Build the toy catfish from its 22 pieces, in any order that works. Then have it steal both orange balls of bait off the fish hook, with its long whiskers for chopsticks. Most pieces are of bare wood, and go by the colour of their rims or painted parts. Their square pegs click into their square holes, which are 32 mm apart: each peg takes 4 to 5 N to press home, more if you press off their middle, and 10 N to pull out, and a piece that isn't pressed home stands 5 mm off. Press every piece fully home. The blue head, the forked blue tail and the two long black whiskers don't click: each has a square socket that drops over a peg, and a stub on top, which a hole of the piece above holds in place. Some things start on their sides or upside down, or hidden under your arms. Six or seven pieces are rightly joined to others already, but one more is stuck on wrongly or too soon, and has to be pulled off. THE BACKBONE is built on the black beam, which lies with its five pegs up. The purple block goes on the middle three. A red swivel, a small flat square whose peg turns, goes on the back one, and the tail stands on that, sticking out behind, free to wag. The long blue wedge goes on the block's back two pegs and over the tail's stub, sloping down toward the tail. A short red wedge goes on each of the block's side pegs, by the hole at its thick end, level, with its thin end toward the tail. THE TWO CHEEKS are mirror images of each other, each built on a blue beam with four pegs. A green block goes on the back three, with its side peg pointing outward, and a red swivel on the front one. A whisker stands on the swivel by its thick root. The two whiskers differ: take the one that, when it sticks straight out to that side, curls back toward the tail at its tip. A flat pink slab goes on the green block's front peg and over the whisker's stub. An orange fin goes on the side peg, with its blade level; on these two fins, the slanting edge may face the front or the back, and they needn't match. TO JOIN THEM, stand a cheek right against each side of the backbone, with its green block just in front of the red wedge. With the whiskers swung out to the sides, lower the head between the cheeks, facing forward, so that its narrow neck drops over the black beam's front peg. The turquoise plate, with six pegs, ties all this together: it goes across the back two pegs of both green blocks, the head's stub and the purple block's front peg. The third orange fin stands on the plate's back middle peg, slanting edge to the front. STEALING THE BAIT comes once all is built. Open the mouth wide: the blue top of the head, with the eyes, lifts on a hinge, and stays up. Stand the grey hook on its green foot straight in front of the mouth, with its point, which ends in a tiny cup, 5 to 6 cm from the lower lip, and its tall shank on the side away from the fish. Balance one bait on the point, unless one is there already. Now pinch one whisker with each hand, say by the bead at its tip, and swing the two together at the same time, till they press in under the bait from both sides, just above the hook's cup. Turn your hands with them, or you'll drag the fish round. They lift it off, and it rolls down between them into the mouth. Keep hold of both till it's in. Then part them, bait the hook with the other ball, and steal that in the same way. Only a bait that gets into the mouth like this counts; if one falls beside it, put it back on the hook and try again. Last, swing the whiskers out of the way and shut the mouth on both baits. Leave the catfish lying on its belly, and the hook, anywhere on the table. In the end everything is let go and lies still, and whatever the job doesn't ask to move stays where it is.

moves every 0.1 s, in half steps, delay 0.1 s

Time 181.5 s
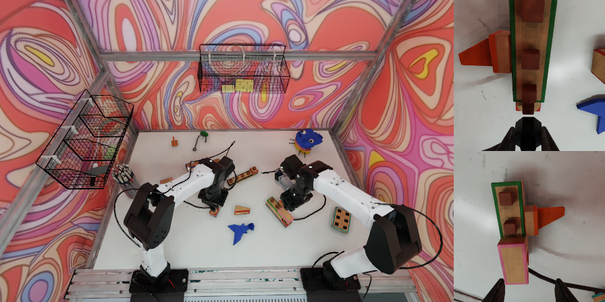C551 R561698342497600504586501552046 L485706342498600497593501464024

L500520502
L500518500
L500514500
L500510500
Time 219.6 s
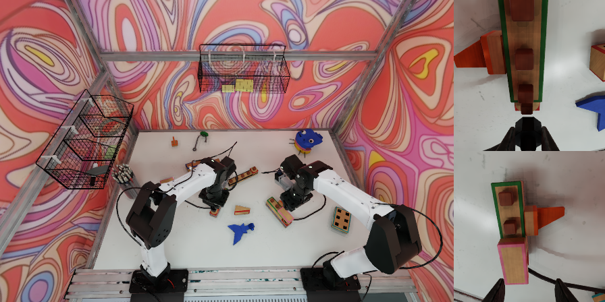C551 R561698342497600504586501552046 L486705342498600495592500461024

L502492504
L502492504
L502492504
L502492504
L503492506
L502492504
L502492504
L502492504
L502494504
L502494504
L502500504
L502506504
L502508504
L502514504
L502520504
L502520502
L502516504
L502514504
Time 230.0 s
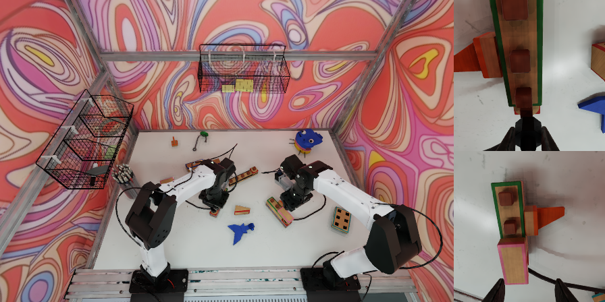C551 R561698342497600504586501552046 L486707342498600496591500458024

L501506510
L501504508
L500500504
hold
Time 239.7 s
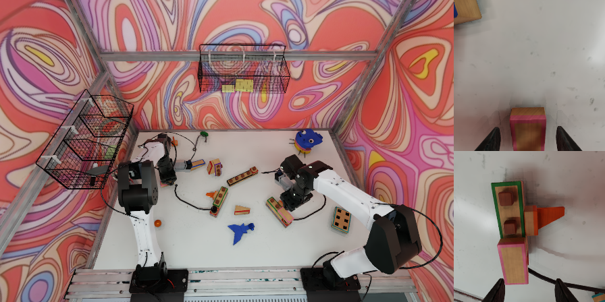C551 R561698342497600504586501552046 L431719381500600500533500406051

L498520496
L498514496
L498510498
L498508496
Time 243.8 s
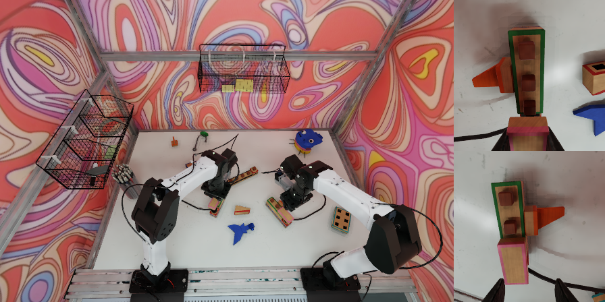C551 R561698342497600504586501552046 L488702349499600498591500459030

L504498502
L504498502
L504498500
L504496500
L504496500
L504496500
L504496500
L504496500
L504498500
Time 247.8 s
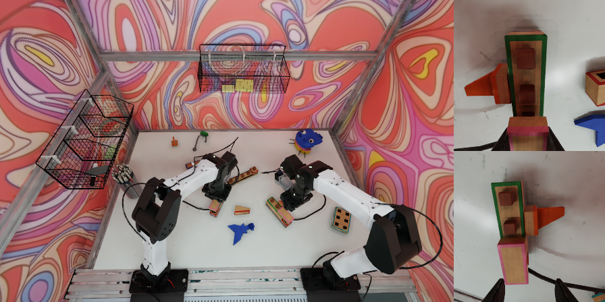C551 R561698342497600504586501552046 L488707349499600499592500460030

L495514495495500505490
L496510496
L497510494
L497506494
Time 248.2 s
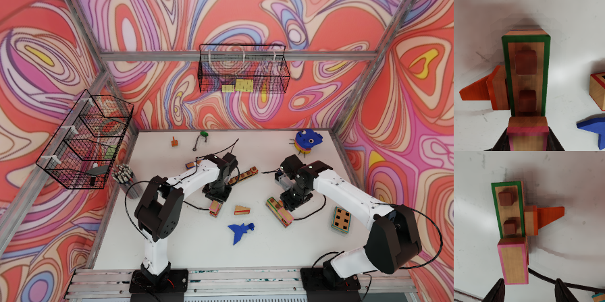C551 R561698342497600504586501552046 L488709349498600497592501460030

L497506494
L497506494
L497506494
L497506494
L498506496
L497506494
L498506496
L496504496
L498504496
L498504496
L498504496
L498504496
L497508494500500498490
L495512495504500496490
L493518491500500498490
L490520487498500500490
L488526483492500503490
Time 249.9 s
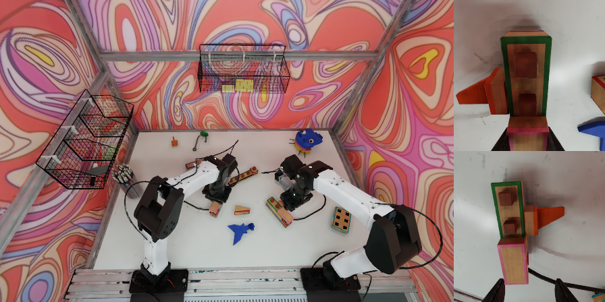C551 R561698342497600504586501552046 L488710349499600498592501460030

L486532480491500505490
L483540474487500508490
L480546470485500508490
L476554465483500510490
L473560461479500512490
L473560461479500512490
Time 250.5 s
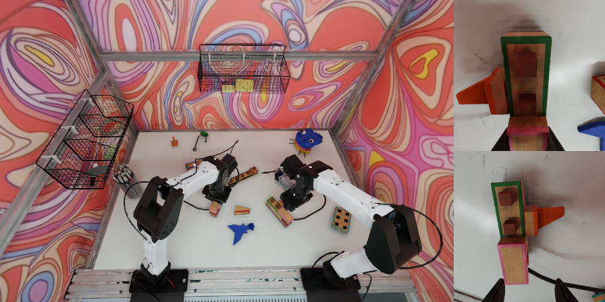C551 R561698342497600504586501552046 L488710349499600499592500460030

L473560461479500512490
L478550468483500510490
L483538476487500508490
L486528482491500505490
L490520487494500503490
L493510491496500500490
L496502496500500500490
L496502496
L496502496
L496502496
L496502496
L496502496
L496502496
L496502496
L496502496
L496502496
L496502496
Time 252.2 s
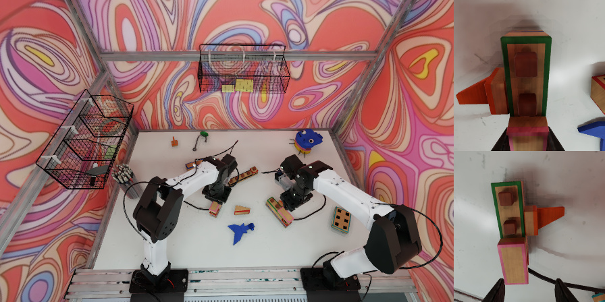C551 R561698342497600504586501552046 L488710349499600500592500460030

L498502496
L497502494
L498502496
L496502496498500500516
L496502496498500500516
L498502496498500500515
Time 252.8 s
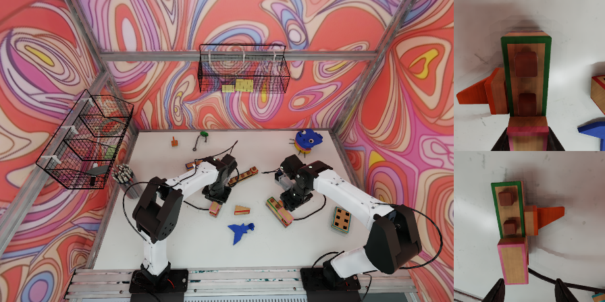C551 R561698342497600504586501552046 L488711348499600499592501460044

L502496502
L505492505
L505492505
R479502494500480498500 L507462509505502495500
R459502491500458496500 L510432513507502493500
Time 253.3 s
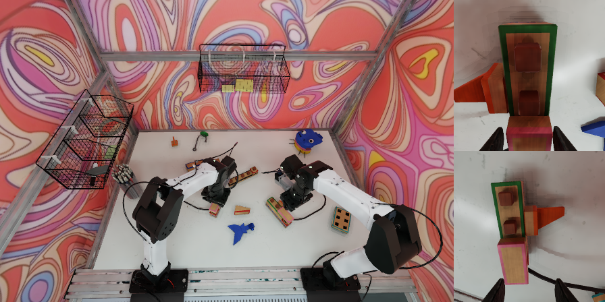C551 R561698342497600504585501552046 L487711347498600498592501460045

R436504483501434494500 L493408513511498491500
R421506479501416492500 L479388512515494488500
R417508476501408492500 L440394501519486488500
R419512475499404490500 L407404499523478487500
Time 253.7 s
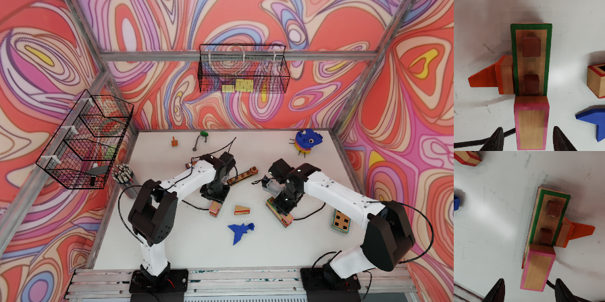C551 R549699337499600503561499580046 L485701348502600502593499463045

R419514475499404490500 L405426495519478490500
R418514473499402488500 L419444493515484494500
R418514471499402488500 L460470501508494497500
R418514469499400488500 L482490504502500500500
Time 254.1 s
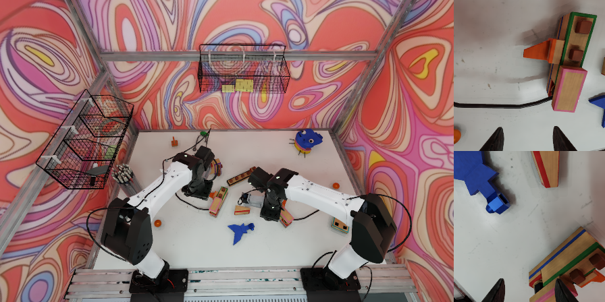C551 R536702332503600502516497599046 L472693347505599509597498474045

R424520471497408488500 L495492505
R430526472497414488500 L497492506
R463544480497440488500 L497492506
R492556487497464490500 L497492506
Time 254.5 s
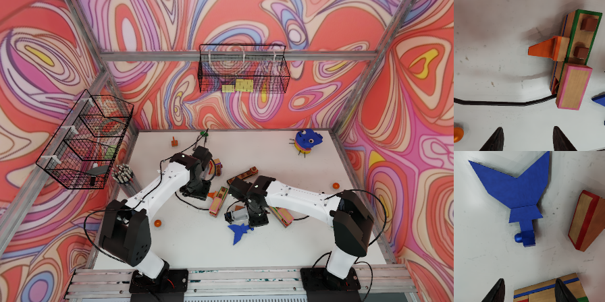C551 R524706327507600503474499596046 L471693347505599509596498474045

R507544495497482494500 L497492506
R508530497497490494500 L497492506
R500516500500494498500 L497492506
R500512498 L499492506
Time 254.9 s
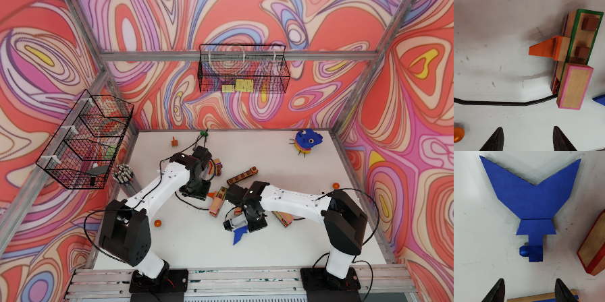C551 R525710327508600503468500595046 L471693347504600509596498474045

R502510498 L501492506
R505510495 L503492506
R505510495 L503492506
R507510495498498496500 L502494504
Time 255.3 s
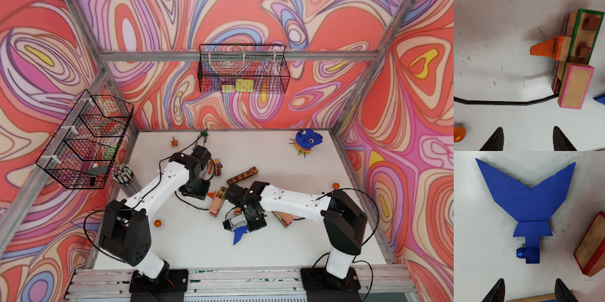C551 R524710327507600504468499595046 L471693347504599509596498473045

R507510495498498496500 L502496502
R505510495498498496500
R505510495498496496500
R505510495498496496500
R507510495498498496500
R507526495
R507538495
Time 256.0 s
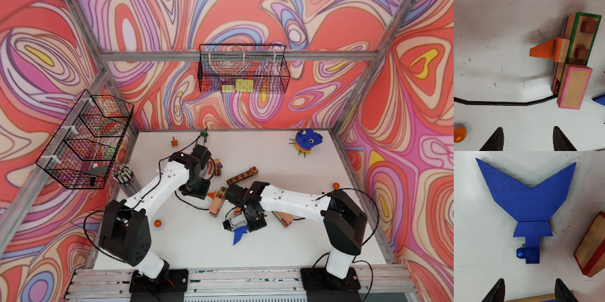C551 R525711327507600504467499595046 L471692347505599510596498473045

R507540493
R504540496
R502536498
R504534500
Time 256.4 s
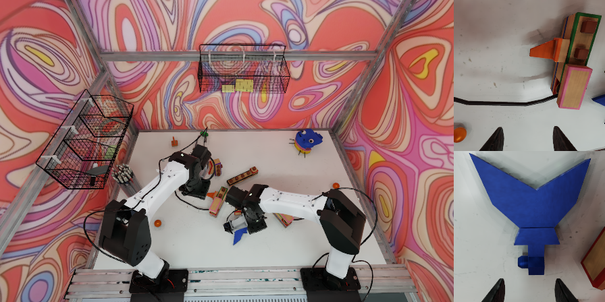C551 R525715327508600504467499595046 L471692347505599510596498473045

R506534497
R506528497
R506528497
R506528497
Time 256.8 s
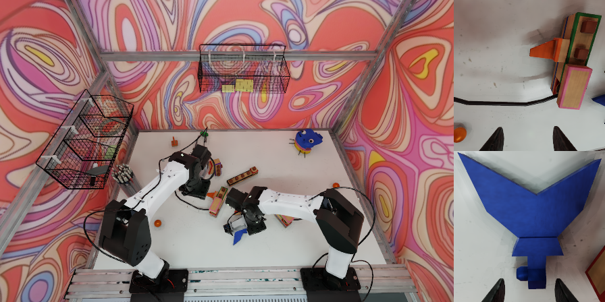C551 R525718327507600504467499595046 L471692347505599510596498473045

R505528495498496496500
R505524495498496496500
R505518495498496496500
R507514495
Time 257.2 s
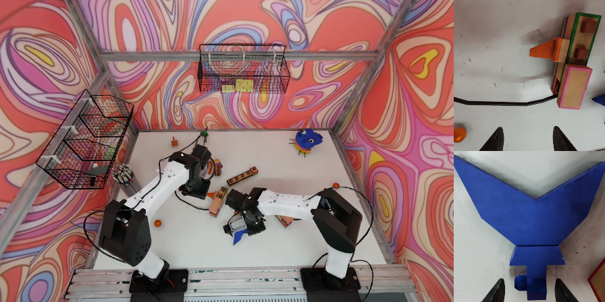C551 R525719327507600504467498594046 L471692347505599510596498473045

R507514495497496494500
R509514495497498494500
R509514495497498494500
R509512495497498494500
R507512493497498494500
R507512493497498494500
R509512495497498494500
R509512495
R509512495
R507512495496498496500
R509512495
R507512495
R507512493
R507512493
R507512493
R507512493
R507512493
R507512493
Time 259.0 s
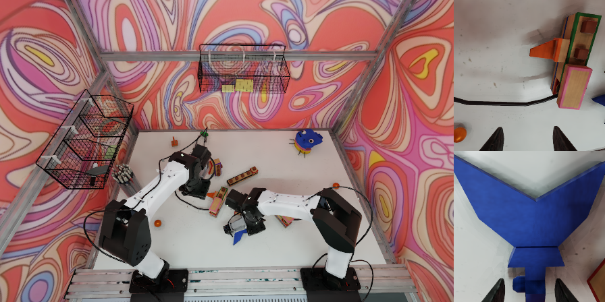C551 R525720327508600504466499594046 L471692347505599510596498473045

R505508495
R502504496
hold
hold
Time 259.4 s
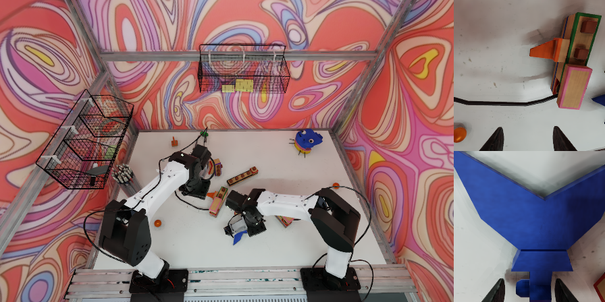C551 R526721327509600504465500594046 L471692347505599510596498473045

R500502498500502500460
R500502498500502500460
R500502498500502500474
R500500498500502498476
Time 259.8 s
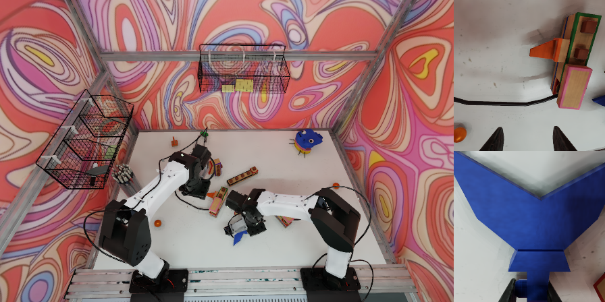C551 R526721327509600504465500594025 L471692347505599510596498473045

R500500498500502500476
R502500498500502500476
R496468502500502502490
R491434505503502506490
R497394512503506506490
R507362521505512507490
R538348548503530506490
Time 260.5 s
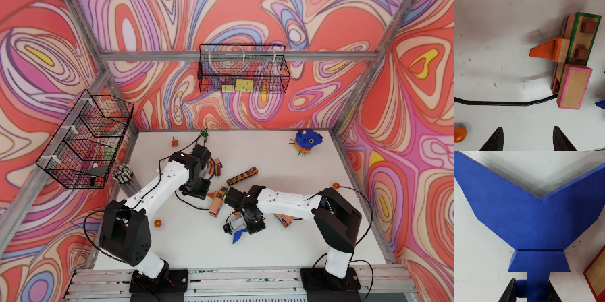C551 R524712329507600505466498594025 L471692347505599510596498473045

R570354568500548502490
R602402595495566495490
R617446607491578491490
R620478613489580493490
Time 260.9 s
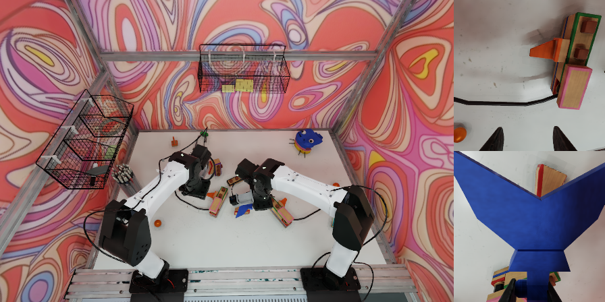C551 R535695346506600505496496600025 L471692347505599510596498473045

R615496619489582495490
R609500620494578497490
R601496623498574500490
R592522616500566500490
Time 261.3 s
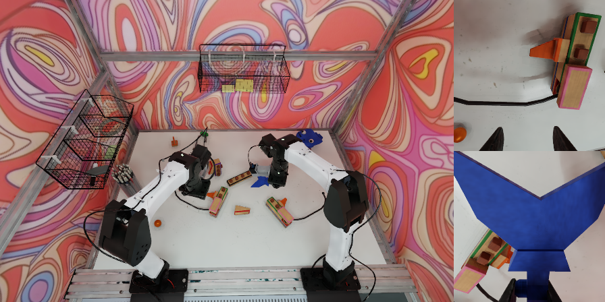C551 R554696369509600498538498592025 L471692347505599510596498473045

R583550609500560502490
R558580568496544500490
R535594542496530500490
R513576525500518502490
